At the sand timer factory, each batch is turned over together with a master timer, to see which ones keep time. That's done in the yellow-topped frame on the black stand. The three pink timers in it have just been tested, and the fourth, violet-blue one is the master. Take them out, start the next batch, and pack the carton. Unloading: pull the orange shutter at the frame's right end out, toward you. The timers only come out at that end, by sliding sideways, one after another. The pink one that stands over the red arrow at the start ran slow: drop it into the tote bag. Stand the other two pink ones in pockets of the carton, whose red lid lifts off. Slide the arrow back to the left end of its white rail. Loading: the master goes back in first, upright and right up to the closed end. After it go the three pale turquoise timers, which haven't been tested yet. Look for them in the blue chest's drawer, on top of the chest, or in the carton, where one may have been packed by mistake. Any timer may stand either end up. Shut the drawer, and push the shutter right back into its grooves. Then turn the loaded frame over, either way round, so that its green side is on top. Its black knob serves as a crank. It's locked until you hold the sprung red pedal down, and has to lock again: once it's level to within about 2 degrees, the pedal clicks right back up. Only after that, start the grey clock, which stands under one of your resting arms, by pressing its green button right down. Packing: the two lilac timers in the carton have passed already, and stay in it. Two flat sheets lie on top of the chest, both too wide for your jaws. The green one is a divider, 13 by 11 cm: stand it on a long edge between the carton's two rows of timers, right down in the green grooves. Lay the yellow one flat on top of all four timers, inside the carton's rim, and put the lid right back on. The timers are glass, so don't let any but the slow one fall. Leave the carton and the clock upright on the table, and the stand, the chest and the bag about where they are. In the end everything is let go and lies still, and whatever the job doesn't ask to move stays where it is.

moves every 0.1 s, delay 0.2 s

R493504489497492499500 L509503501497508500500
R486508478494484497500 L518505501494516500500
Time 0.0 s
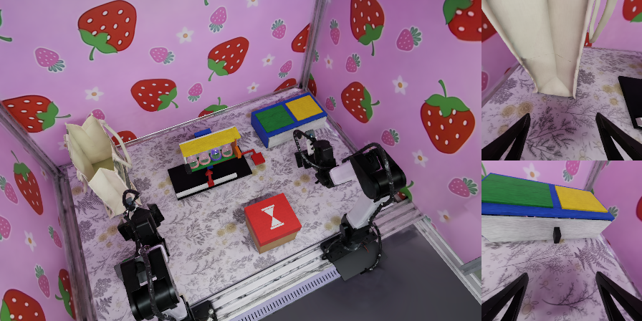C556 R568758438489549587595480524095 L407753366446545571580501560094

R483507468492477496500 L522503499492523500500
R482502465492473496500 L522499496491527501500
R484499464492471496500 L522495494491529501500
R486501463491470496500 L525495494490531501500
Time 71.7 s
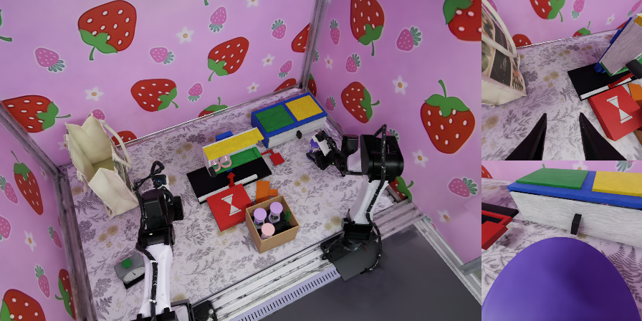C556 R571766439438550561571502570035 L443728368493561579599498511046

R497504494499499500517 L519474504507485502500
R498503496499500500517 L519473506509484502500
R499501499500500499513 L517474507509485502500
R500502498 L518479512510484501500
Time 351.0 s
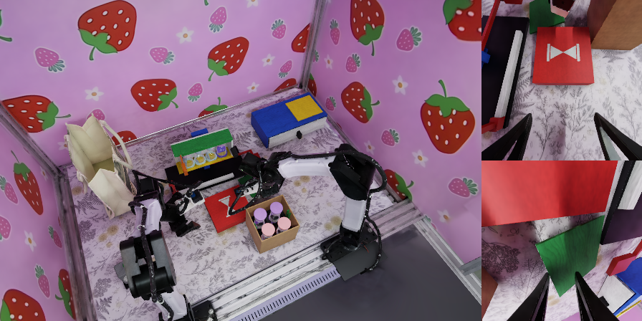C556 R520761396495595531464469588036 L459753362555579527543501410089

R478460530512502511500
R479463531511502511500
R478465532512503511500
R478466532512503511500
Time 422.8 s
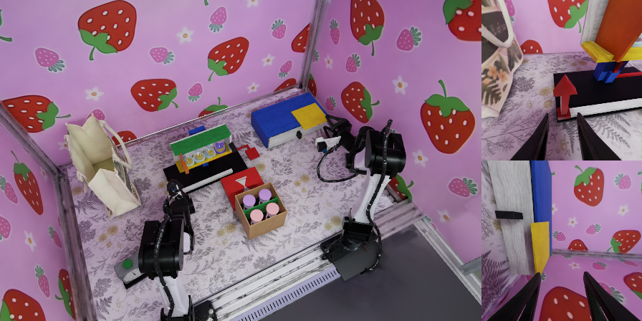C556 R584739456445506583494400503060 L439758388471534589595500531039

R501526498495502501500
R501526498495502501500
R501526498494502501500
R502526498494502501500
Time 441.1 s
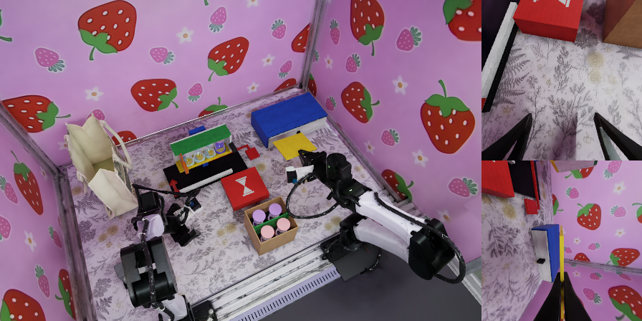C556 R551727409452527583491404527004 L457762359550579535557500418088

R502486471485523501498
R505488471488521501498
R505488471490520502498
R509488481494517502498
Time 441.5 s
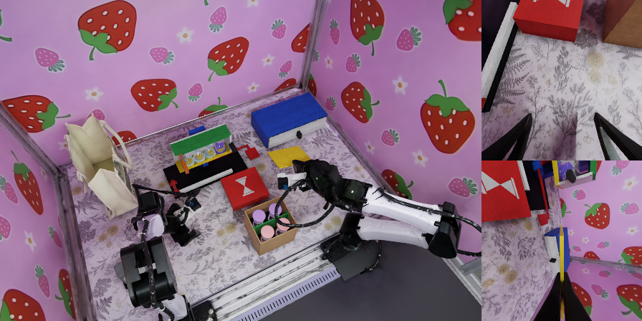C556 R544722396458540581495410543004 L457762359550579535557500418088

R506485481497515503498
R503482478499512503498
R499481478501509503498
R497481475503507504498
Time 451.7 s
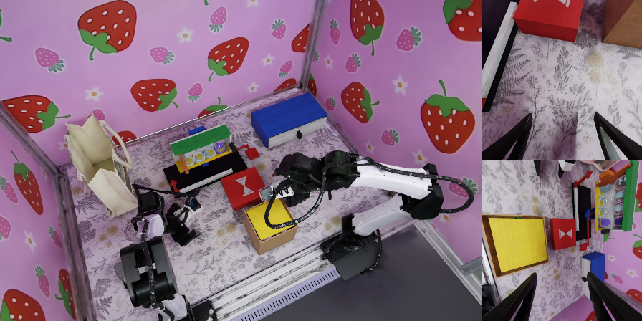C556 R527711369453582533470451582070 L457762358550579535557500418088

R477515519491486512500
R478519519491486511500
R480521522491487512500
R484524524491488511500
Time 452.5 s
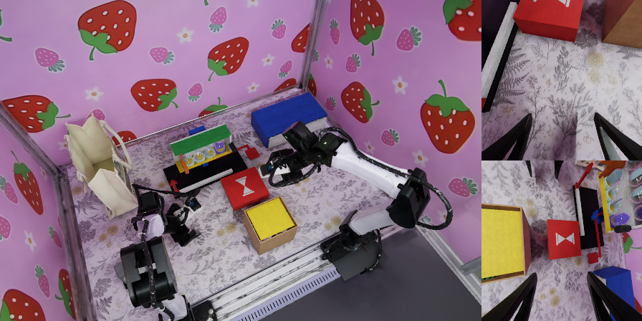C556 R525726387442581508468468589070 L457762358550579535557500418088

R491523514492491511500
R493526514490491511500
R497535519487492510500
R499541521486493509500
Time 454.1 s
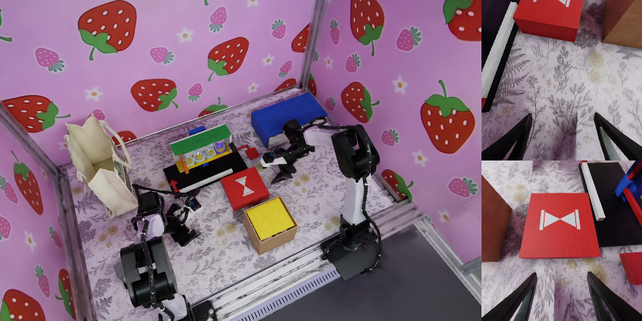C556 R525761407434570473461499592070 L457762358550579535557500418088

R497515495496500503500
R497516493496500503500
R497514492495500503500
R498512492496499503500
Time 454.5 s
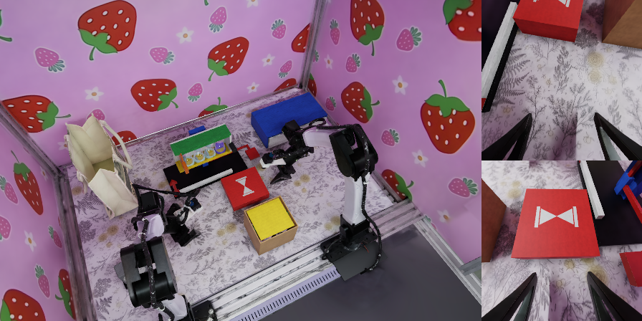C556 R525763408433570474462498592070 L457762358550579535557500418088

R498509493496499503500
R498508493496499503500
R498508493496499503500
R499508493496499503500
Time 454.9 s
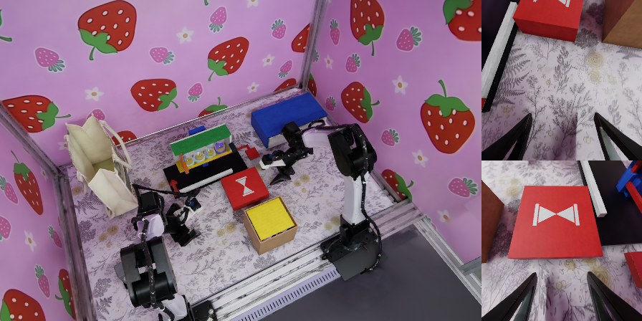C556 R525764408433570474462498592070 L457762358550579535557500418088

R499507493496499502500
R499503495498500502500
R499500498
hold
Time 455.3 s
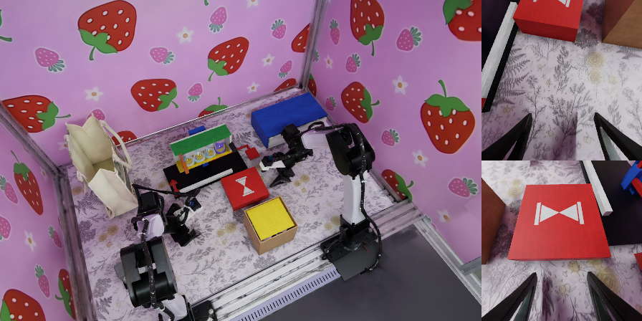C556 R524767406433568472462501592070 L457762358550579535557500418088

R500498501
R500498501
R500498501
R500498501
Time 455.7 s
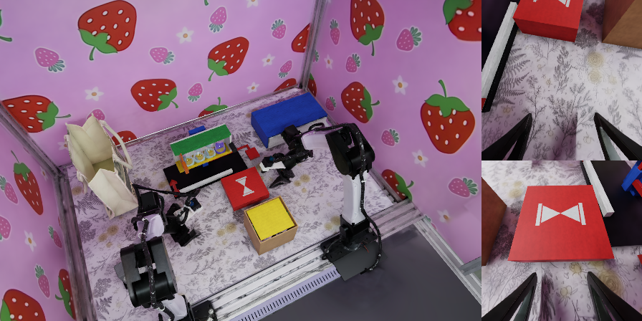C556 R524767406432567471462500592070 L457762358550579535557500418088

R500498501
R500498501
R500498501
R500498501
R493498498
R486498495500499499500
R481498491500495499500
R479498489500492499500
R478498493500491500500
R479502494499491499500
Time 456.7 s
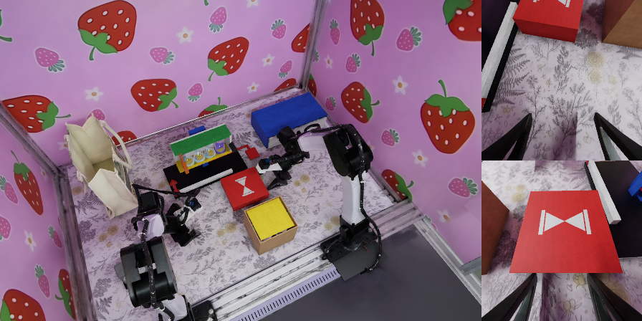C556 R520766403433567469458501591070 L457762358550579535557500418088

R480507492498492498500
R480508489499493498500
R480506487499495499500
R480505488499497499500
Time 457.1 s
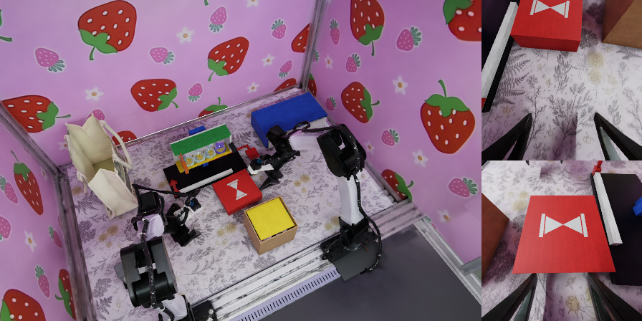C556 R512765401435567464451499587070 L457762358550579535557500418088

R481506488500498499500
R481506488
R482506487500499499500
R484507485
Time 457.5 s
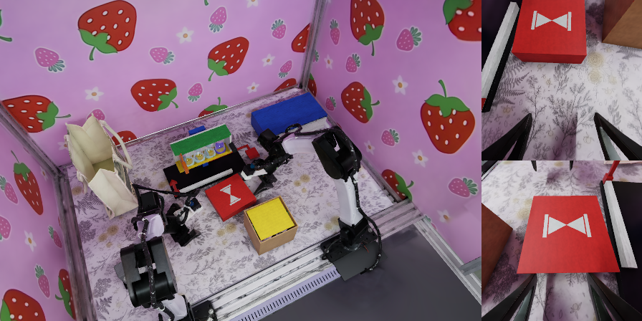C556 R506764396437566460446499584070 L457762358550579535557500418088

R491508490 L505503508
R497508496500501498500 L510507515501499500500
R500506502 L515510519
R501505504 L516508520502500500500
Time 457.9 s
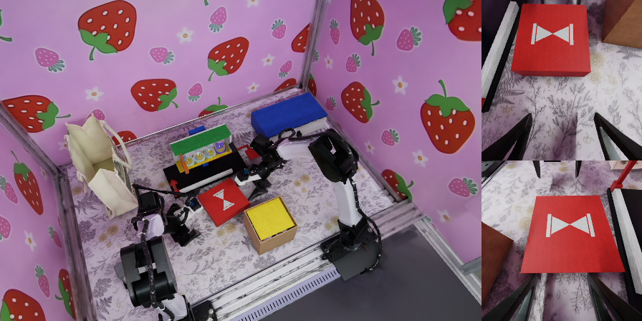C556 R501765390438566458444501583070 L458763359550579534557499418088

R501505504 L510505517
R504506505502501497492 L507505515
R507506507503500495492 L505503515502499502500
R508506507503500495484 L506503515
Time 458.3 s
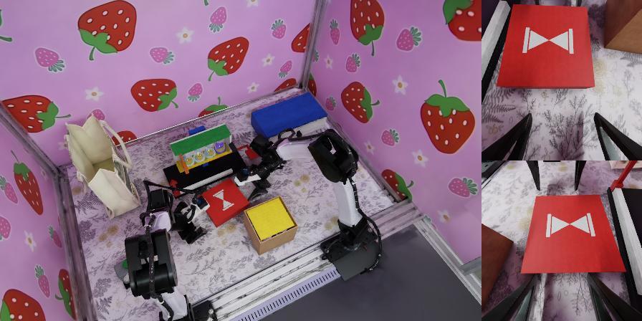C556 R501765390438566458445501583069 L463766362552579533556497417088

R508505506503500495484 L505503514502500502500
R507503507503500496484 L502501513502500503500
R507502508504500496484 L499500511502499503500
R508501510504500496484 L498499510502499503500
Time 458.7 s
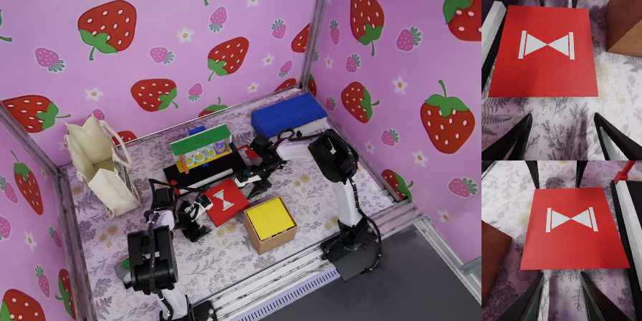C556 R502766390440569459445502583048 L466768364553578532555496417088

R508500511504499496484 L497499509502499503500
R506499510504499498484 L497499508502499503500
R504499508503499499484 L497499508502499503500
R503500505502499499487 L498499506502500503500
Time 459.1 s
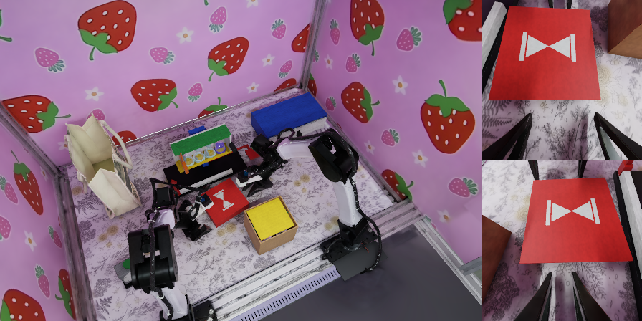C556 R504767392443572461445502584024 L466768364553578532556496417088

R503499504502500499490 L498500504
R502499504502500499493 L499501502
R502499504
R502498504
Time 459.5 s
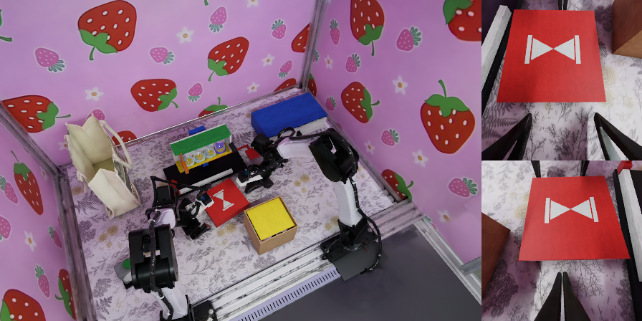C556 R504767392443573461445501583001 L466768366551579534556499417088

R501498503
R500497502
R499498501
R499498501
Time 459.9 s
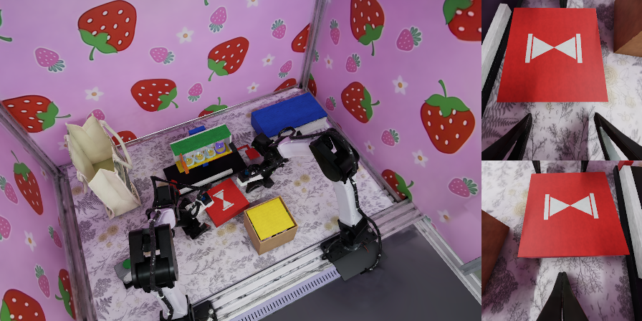C556 R505768393444573462445501583000 L466768366551579534556500417088

R499498501
R499498500
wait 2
R497499502 L498499502
R495499504 L496499504
R493499506 L494499506
R494501505 L493501504
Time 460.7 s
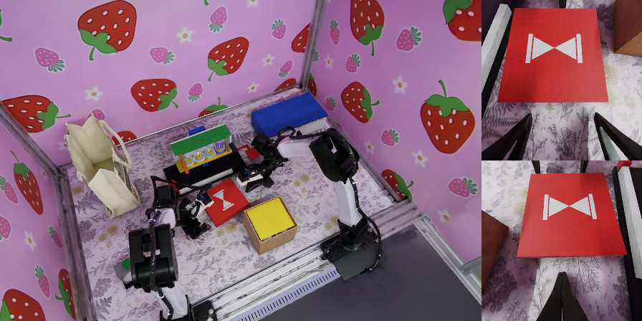C556 R505767394443574463445500583000 L465768367551579534556500417089

R496505503 L494501501
R499509499497500498500 L495501499
R501512497496500497500 L497500497
R502514496496500497500 L498500497
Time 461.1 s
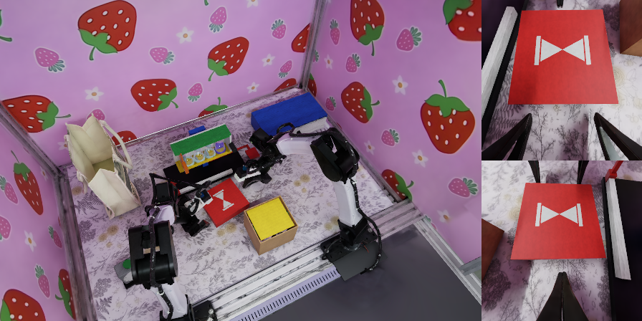C556 R502764396442573465445496583000 L464768369551579535555501417089

R502514497496500497500 L499501497
R502513497497500497500 L499500497
R501511497497500498500 L499500498
R501506498
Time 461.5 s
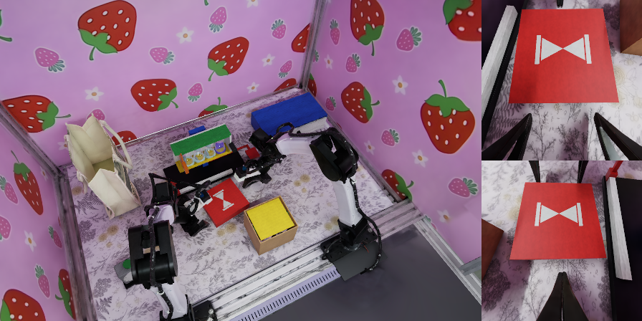C556 R502765396442573464445498583000 L464768369551579534555501417089

R500502499
hold
hold
R493503495 L508502505
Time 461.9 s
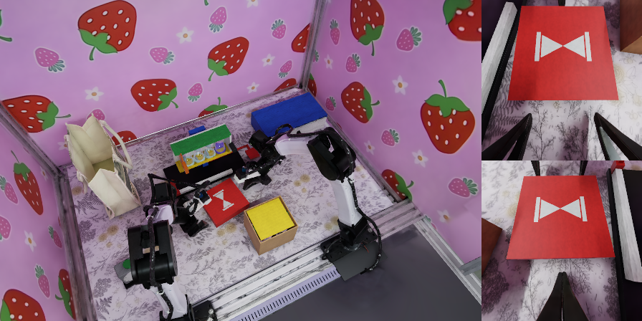C556 R503767396443574463445500583000 L463768369551580534556500417089

R486505490 L514504509
R484503489 L516502511501500499500
R483500488500499502500 L516498513503500499500
R487498492500499503500 L510495512504499499500
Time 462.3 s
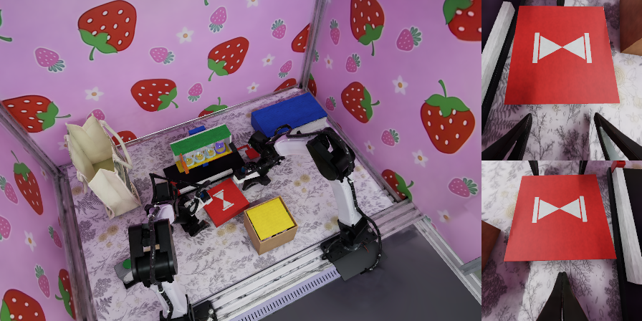C556 R501768395444573462445501583000 L465769369552579532555498416089

R491497495499499503500 L507494511504500498500
R493498496 L506495509504500499500
R494498496 L506495509504500499500
R494498496 L506495509504500499500
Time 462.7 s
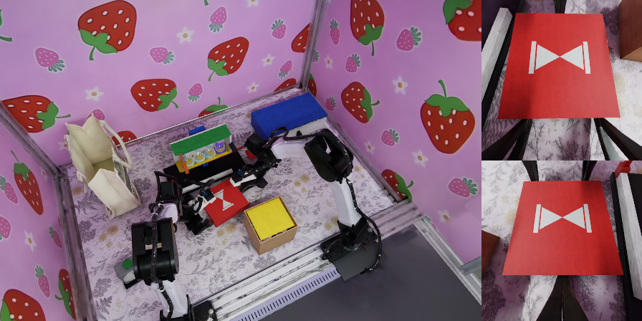C556 R499768393444573462444501583000 L468769370552579533555498416089

R494497496 L506494509504500499500
R497485491497499501500 L507483503501501498500
R500473487495499499500 L509472497498501497500
R500457487495499499500 L509457496498501497500
R500443487496498500500 L509445496
R499432488498498502500 L508439497
R499429488498498503500 L508439497
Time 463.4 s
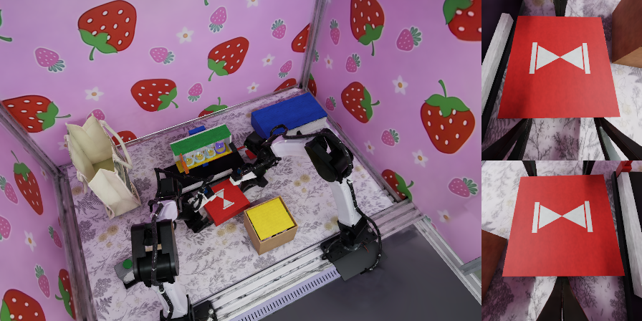C556 R500764392446574459445505583000 L468763370553580530555495417089

R500431487498498503500 L508441496
R500433486497498502500 L508442495
R499433487499498503500 L508441498502501498500
R498432489500499505500 L509440501503501498500
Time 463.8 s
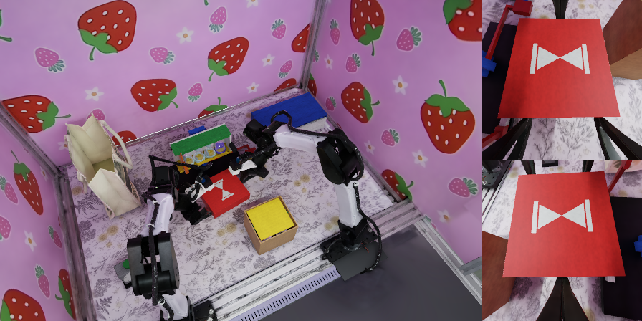C556 R499747393446574460445506583000 L468746370553579531555496417089

R505438483503500506500 L518447498507502498500
R513445477504501507500 L527455494510502497500
R524458467504502506500 L536469487511503497500
R529471462504503506500 L541480484511504496500
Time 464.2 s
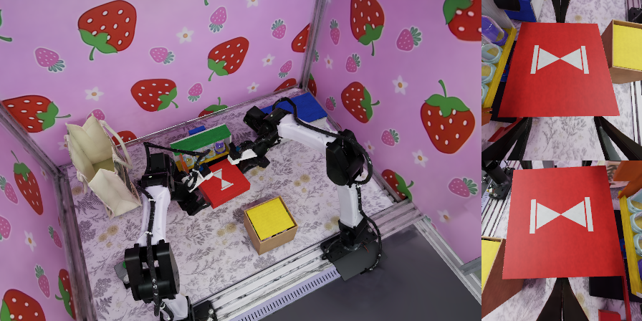C556 R500733393445575463446503584000 L469730371552579533555498417089

R521482467502502505500 L533490490509504497500
R517486470503501505500 L529493493509503497500
R517488472503501505500 L528493494510502497500
R517490471503501504500 L528492493511502497500
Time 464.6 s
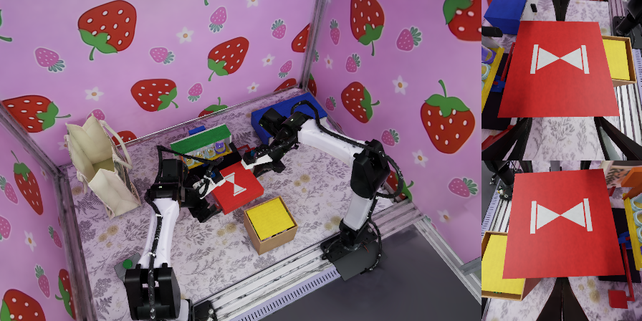C556 R511726385444577468451500587000 L479726364555576534552500414089

R520487469503501505500 L530489492512502497500
R522488469504502505500 L531487493512502497500
R520491471503501504500 L528489495512501497500
R521491471503502503500 L528488495512501497500
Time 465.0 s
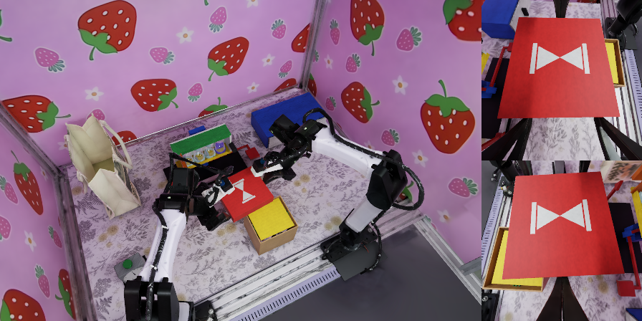C556 R520726377445579472454499589000 L487727358557575533549501413089

R523492471503502503500 L529488495512500497500
R522495472502502502500 L528488496512500497500
R522494472502502503500 L529486496513501496500
R519494475503502503500 L527486498514501495500
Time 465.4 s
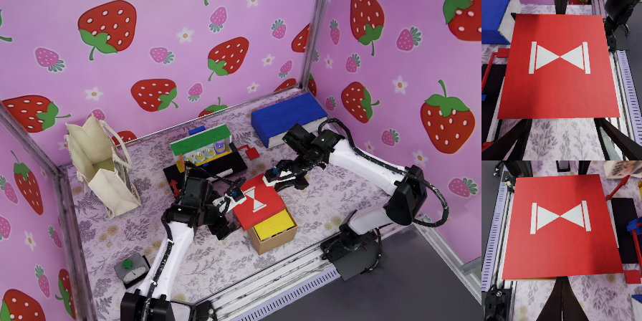C556 R529725370445580477457496590000 L495728351558574533546503411089

R518496477503502503500 L527485499514501495500
R512495483502501504500 L522484503513500495500
R506499489501500504500 L516487506512500495500
R502503492501499504500 L512490508511500495500
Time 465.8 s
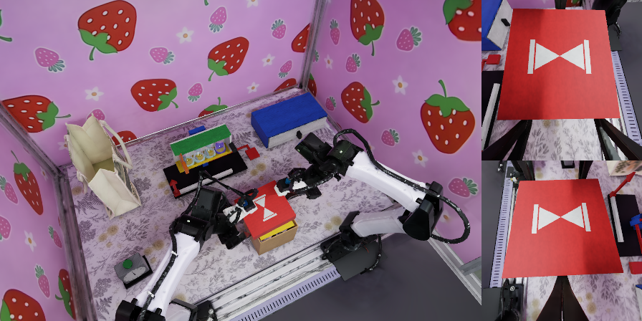C556 R536723362444581481459493591000 L502729345559574532543505410089

R500506493501499504500 L511493507511501496500
R499503493502499505500 L510492507510501496500
R498500495503499506500 L509491507510500496500
R497500497503499506500 L508491507510500496500
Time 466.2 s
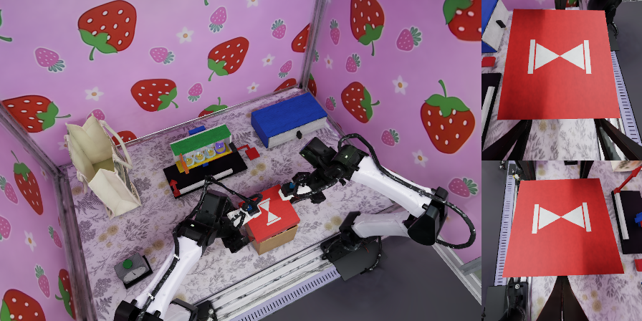C556 R539725360445581481460494591000 L504731343560573532541505409089

R496500497503499506500 L508492506510500497500
R496501498503498506500 L507493506509500497500
R495499499503499506500 L506492507509500497500
R494497500503499506500 L505490509509500497500
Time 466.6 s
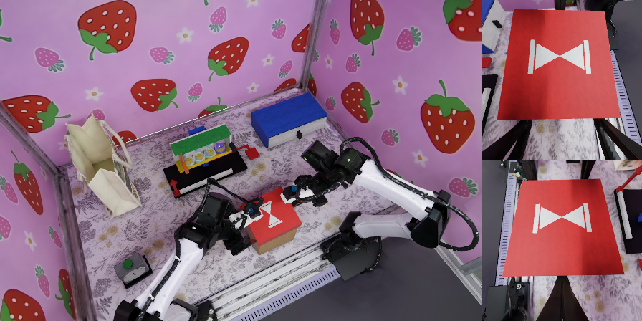C556 R540727358445581481460494591000 L506732342561573531540505409089

R493495501503499506500 L505488509509500497500
R493495501503499506500 L505488509509500497500
R493495501503499506500 L505488509509500497500
R493495501503499506500 L505488509509500497500
R494496501503499505500 L505488509509500497500
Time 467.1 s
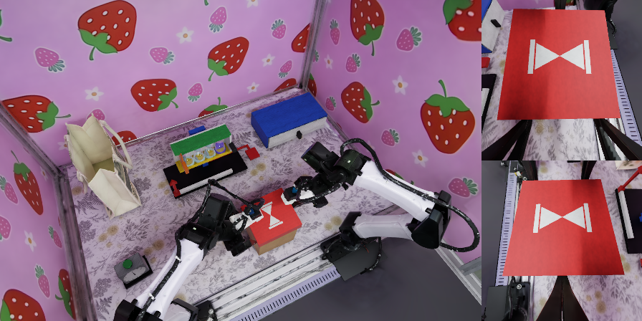C556 R541727358445581481460494591000 L506733341561573531540505409089

R494497501502499504500 L505489508508500497500
R495498501501499503500 L506489508507500497500
R496498500 L506490508506501496500
R496498499 L507490507505501496500
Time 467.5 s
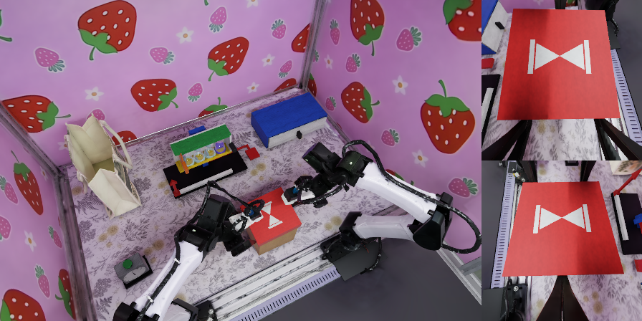C556 R540727358443580483460490591000 L505733342560572534541508409089

R496497498 L507490507505501496500
R496497498 L506490506505501496500
R496497498499499502500 L506490506504501496500
R496497497499498503500 L506490506504501496500
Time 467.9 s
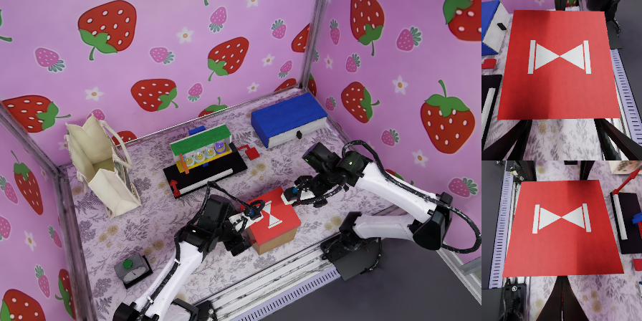C556 R540727359443580484460490591000 L505733342560572535541509409089

R496497497499499503500 L506490506504501496500
R496497497499498503500 L506490505504501496500
R496496497499498503500 L506490505504501496500
R496496497499498502500 L506490506504501496500
R496496497499498502500 L506490506504501496500
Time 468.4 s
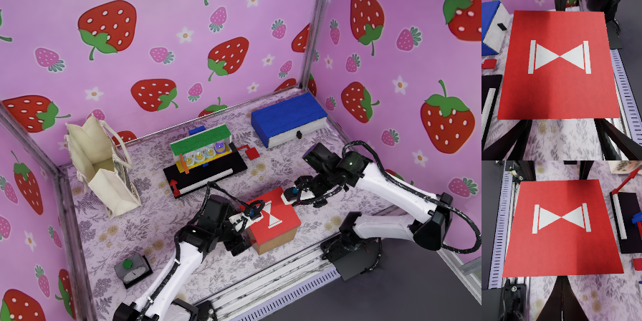C556 R540727359443580484460489591000 L505733342560572535541509409089

R493500497500499503500 L508492506507502495500
R491503496502500504500 L510494507510502493500
R492514495501499504500 L509506506509502494500
R494521497500499504500 L508513507507502495500
R495515499499499503500 L508507508505501496500
R496505499499499503500 L507500507504501496500
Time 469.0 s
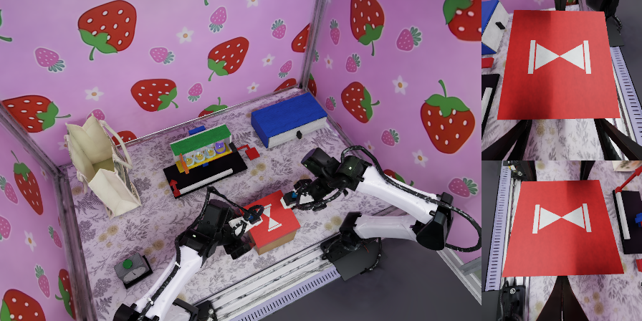C556 R540731357443581485460488591000 L505737341561571536541511409089

R496496497499497503500 L507493508504501496500
R497495495499495504500 L507490508505502496500
R500495503499496503500 L510490516504501496500
R503494511499496503500 L512490523504501496500
